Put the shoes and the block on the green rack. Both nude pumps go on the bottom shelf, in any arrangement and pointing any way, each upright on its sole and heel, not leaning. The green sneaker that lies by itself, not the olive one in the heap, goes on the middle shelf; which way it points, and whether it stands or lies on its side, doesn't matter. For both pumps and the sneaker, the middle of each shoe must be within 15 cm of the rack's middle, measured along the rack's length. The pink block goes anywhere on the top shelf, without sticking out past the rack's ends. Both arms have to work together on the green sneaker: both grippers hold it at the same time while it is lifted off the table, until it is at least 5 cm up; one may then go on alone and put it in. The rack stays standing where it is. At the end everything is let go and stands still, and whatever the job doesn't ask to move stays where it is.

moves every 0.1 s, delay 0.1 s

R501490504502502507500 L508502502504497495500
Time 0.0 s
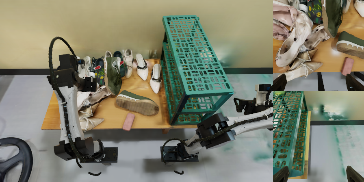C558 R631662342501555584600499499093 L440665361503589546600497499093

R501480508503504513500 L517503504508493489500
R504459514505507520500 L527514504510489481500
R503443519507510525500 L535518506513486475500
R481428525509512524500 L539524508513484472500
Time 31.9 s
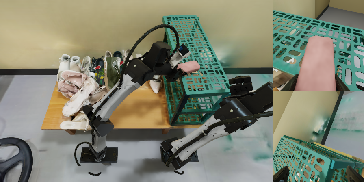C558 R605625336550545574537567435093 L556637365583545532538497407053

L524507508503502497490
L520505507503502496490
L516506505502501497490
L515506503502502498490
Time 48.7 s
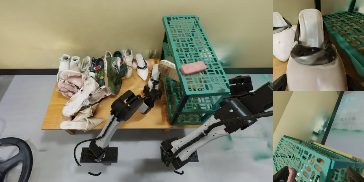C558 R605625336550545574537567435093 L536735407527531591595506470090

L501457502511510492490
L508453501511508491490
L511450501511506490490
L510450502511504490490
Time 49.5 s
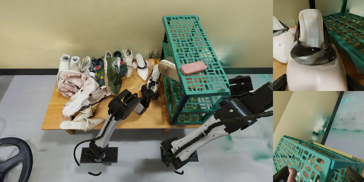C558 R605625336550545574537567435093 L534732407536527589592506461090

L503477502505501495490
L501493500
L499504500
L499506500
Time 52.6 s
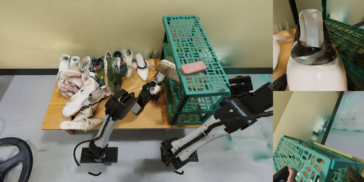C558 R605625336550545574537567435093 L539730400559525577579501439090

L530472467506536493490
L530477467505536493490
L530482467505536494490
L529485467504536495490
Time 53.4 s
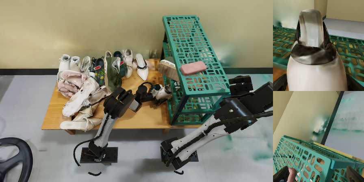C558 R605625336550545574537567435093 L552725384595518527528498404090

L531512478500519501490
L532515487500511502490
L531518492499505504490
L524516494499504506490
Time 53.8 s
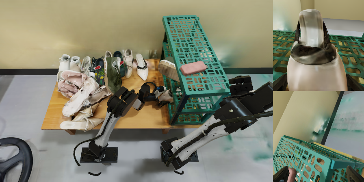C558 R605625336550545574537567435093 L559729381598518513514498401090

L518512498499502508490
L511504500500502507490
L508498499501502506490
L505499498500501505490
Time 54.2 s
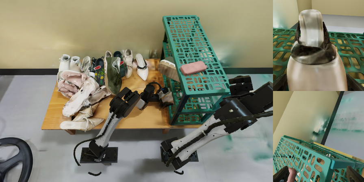C558 R605625336550545574537567435093 L563731380597523511511499401090

L504498497499501504490
L503498498499500503490
L503498498499500503490
L503498498
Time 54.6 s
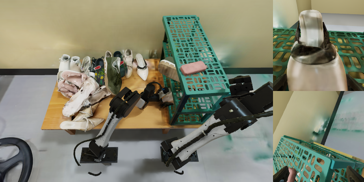C558 R605625336550545574537567435093 L563732381597524510511500401090

L503498497
L503498498
L503498498
L503498498
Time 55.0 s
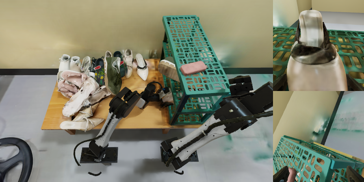C558 R605625336550545574537567435093 L563732381596526511511500401090

L502498498
L502498498
L502497498
L502498498
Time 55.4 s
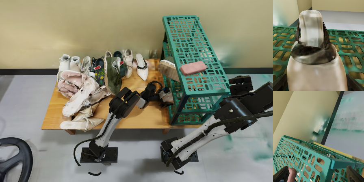C558 R605625336550545574537567435093 L564732381596527511511499401090

L502497498500501499514
L502497498
L489489496502502497500
L476481494503503496500
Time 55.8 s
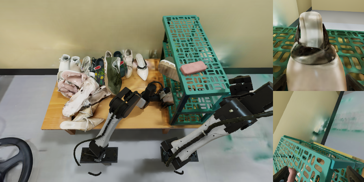C558 R605625336550545574537567435093 L564731380596527510511499401092

L462481490502503496500
L453485490502502497500
L444491496498496499500
L440495498495491501500
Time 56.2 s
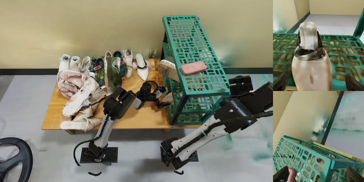C558 R605625336550545574537567435093 L555723377597523509509500400092

L440494511492478502500
L442493524490467502500
L453498534491460502500
L461505539492457503500
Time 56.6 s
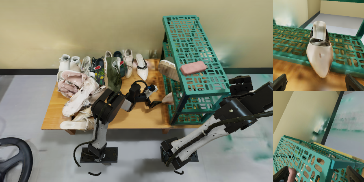C558 R605625336550545574537567435093 L539718378593524526528496404092

L466517544492455503500
L467524546492454504500
L468531544493454505500
L466538544492453507500
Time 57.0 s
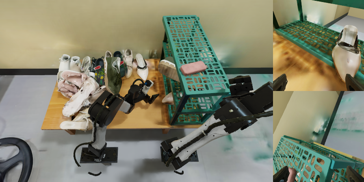C558 R605625336550545574537567435093 L533717388579527554558493419092

L465540546493452507500
L463541545494452508500
L461541542495452508500
L460541539495452508500
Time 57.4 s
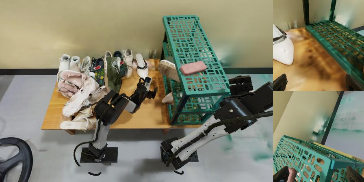C558 R605625336550545574537567435093 L529720402547530583588493452092

L461540535496454508500
L461540532496456508500
L462541532496463507500
L463543533495469507500
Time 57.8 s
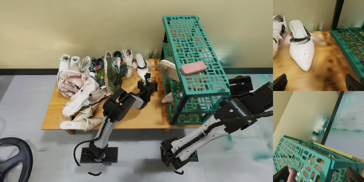C558 R605625336550545574537567435093 L525723415512529595599495489092

L472538526495480507500
L480532521496488508500
L480529511495492508500
L481530506495494507500
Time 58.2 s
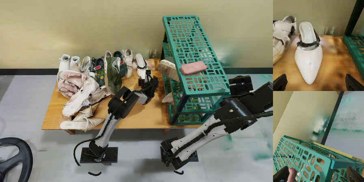C558 R605625336550545574537567435093 L524724423498528596600494504092

L480533502494495508500
L480534501494495508500
L480534501494495508500
L481533501494495508500
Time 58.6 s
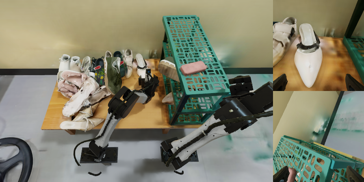C558 R605625336550545574537567435093 L524724424497527596600494504092

L483530500495495507500
L488520499496497505500
L495507499499498502500
hold
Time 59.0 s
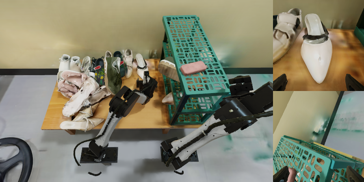C558 R605625336550545574537567435093 L519732424492532594600501508092

hold
hold
hold
hold
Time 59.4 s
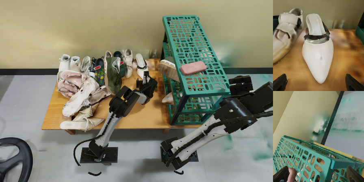C558 R605625336550545574537567435093 L519732424491532594600501509092

L501503506499502500500
L500506514
L500510522499502501500
L500512528
L500513529498503501500
L501512528498503501500
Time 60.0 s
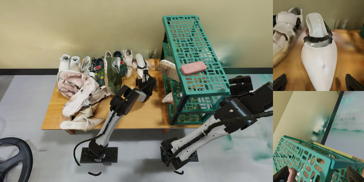C558 R605625336550545574537567435093 L517735430489531594599502510092

L502512528498503500500
L502512527499503499500
L503511524499503498500
L502509521500502498500
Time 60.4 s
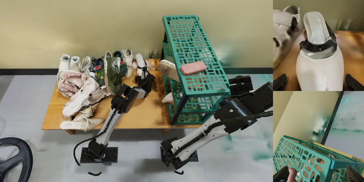C558 R605625336550545574537567435093 L517738439489531594599502510092

L503505514
L502503508
L501502504
L502502503
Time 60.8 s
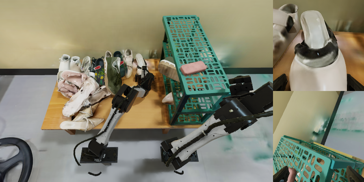C558 R605625336550545574537567435093 L517739443490531595599501510092

L502502503
L501502503
L501502503
L501501502
L501501501
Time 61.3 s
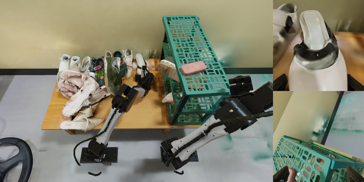C558 R605625336550545574537567435093 L517739443491531595600501509092

hold
hold
hold
L501501500500500500460
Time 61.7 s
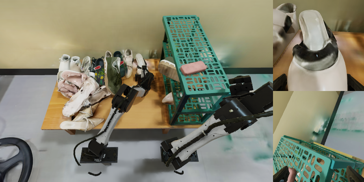C558 R605625336550545574537567435093 L517740443491532594600500509092

L501501500500500500460
L500501499500500501460
L500501499500500500460
L500501499500500500460
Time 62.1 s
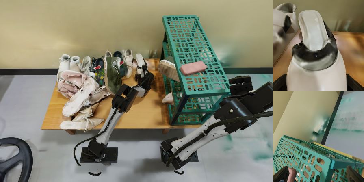C558 R605625336550545574537567435093 L517740444492532594600500509089

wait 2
L502481496501499500490
L504461492503499500490
L509443482508501499490
L513425474514502497490
L523423469517513494490
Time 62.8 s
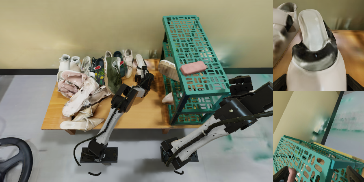C558 R605625336550545574537567435093 L517739440492534594600504508089

L532423470519523490490
L528424474519529488490
L526424478519531487490
L523424479520531486490
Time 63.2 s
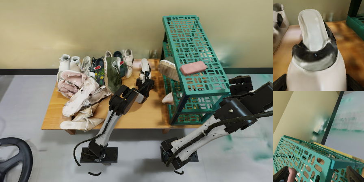C558 R605625336550545574537567435093 L522738426511535593599505486089

L522424479520531486490
L521434479518529487490
L522445478516528489490
L521446485515522489490
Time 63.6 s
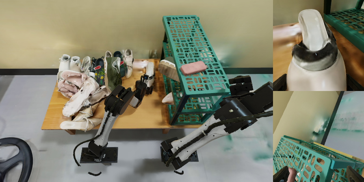C558 R605625336550545574537567435093 L524737417537534586592501460089

L519445492515517490490
L516439500516510489490
L512439503515507489490
L509440505515504490490
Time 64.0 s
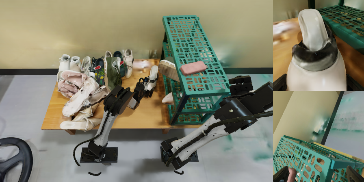C558 R605625336550545574537567435093 L527739413550534580585499447089

L507440506515502490490
L506440507515501490490
L505441507515501490490
L505443507514501490490
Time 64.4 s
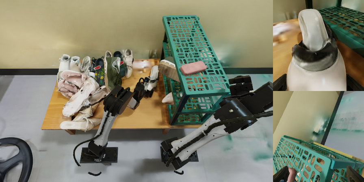C558 R605625336550545574537567435093 L528737413552533579584499445089

L505451506512501491490
L503466505509500494490
L501484502505500497490
hold
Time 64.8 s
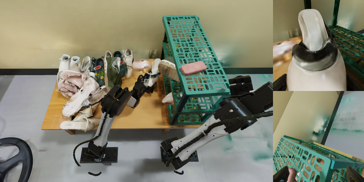C558 R605625336550545574537567435093 L530723415555519582583499445089

L500505500
L500506500
L500506500
L500505500
L500505500
L500505500
L499505500
L500505500
L500505500
L509506498499507501490
L518508497498513501490
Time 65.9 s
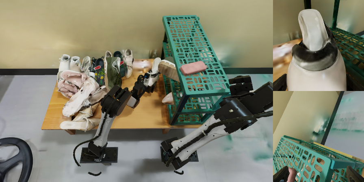C558 R605625336550545574537567435093 L530722415555518582583499444089

L529511494498523500490
L537514492497530500490
L541515488497534500490
L543514485497536501490
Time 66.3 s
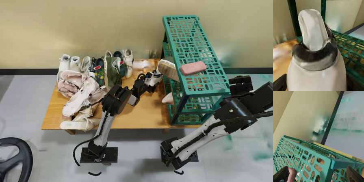C558 R605625336550545574537567435093 L537723415570517570571498429089

L543512484497536500490
L542511483497535500490
L541516484497529501490
L541522485496523503490
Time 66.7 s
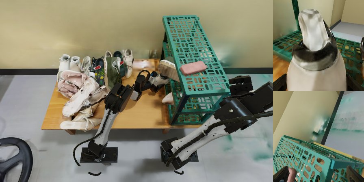C558 R605625336550545574537567435093 L549723413588514545545498411089

L536528491495513504490
L531531497494506506490
L525530496493504508490
L519527498493503510490
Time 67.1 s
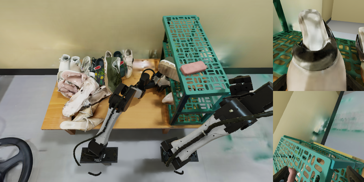C558 R605625336550545574537567435093 L558728413593516533534498406089

L512515500495502509490
L508506500496502507490
L505505499497501505490
L504505497497501504490
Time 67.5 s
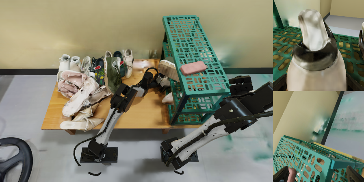C558 R605625336550545574537567435093 L561730414592523531532498405089

L504503497498501503490
L504501498
L504499498
L505498498
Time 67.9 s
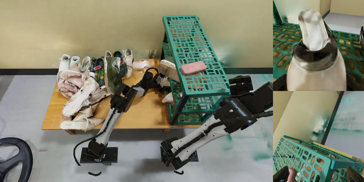C558 R605625336550545574537567435093 L561732413592525531532498405088

L504498499
L504498498
L503498498
L502498498
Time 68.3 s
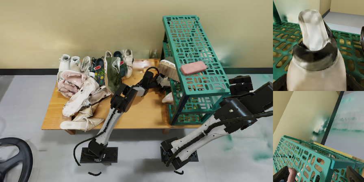C558 R605625336550545574537567435093 L561732413592526530532497405088

L501498499
L501498499
L501498499
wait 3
L501498500500500500514
L501498499500500499505
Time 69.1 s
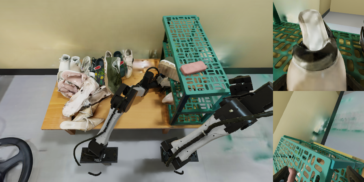C558 R605625336550545574537567435093 L562732413592526530532497405088

L491485497502501498505
L479475495504502496500
L466477490503502497500
L458484488
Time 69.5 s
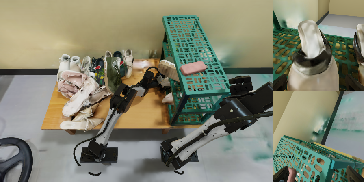C558 R605625336550545574537567435093 L561726411593522529530500405092

L452494489
L452500487497500502500
L456501487496499503500
L460500487496499503500
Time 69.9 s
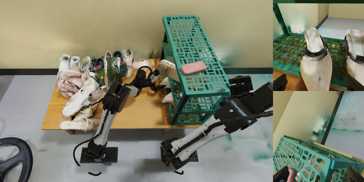C558 R605625336550545574537567435093 L548718408593520530530501405092

L470508490494499504500
L478520491492500505500
L486527493491500505500
L488531493490500505500
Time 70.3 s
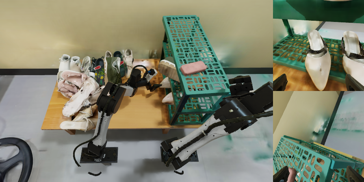C558 R605625336550545574537567435093 L542713407593519531531503405092

L489528494491500504500
L489527494492499504500
L489527495492499504500
L489526495492499504500
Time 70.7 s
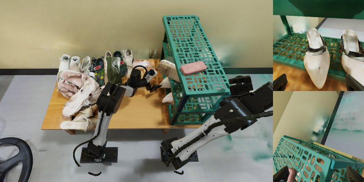C558 R605625336550545574537567435093 L542715406593521530531502405092

L491521497493499503500
L494515498495500502500
L497511498497500502500
L499508498
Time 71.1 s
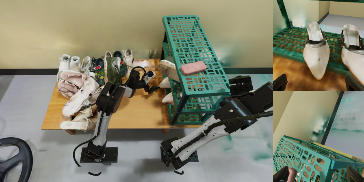C558 R605625336550545574537567435093 L539719405592524530532498405092

L500507499
L500505500
L501504500
L500503500
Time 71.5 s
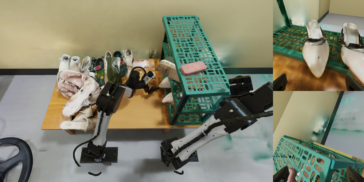C558 R605625336550545574537567435093 L539720405592525530532497405092

L500503500
L501503500
L501503500
L500503500
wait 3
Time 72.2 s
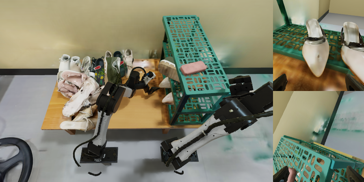C558 R605625336550545574537567435093 L539721405592526530532497405092

hold
hold
hold
hold
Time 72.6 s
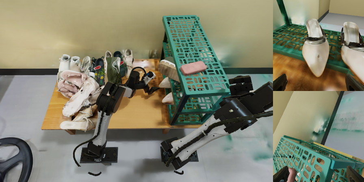C558 R605625336550545574537567435093 L539721405592526530532497405092

hold
hold
hold
hold
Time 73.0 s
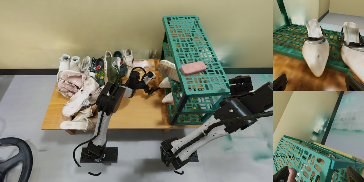C558 R605625336550545574537567435093 L539721405592526530532497405092

hold
hold
hold
hold
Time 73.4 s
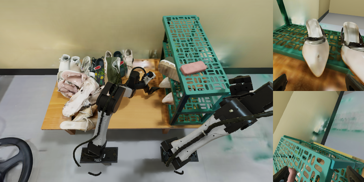C558 R605625336550545574537567435093 L539721405592526530532497405092

done
